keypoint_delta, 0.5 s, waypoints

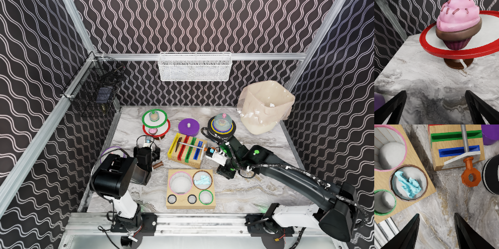R 148 721 335, -31 91 28, 47 -12 88, 54. L -236 819 503, -18 40 90, 97 23 10, 92. Camera 870, -1 77 63, 100 1 0

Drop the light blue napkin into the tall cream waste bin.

R451504493530506447497522452 L500500500
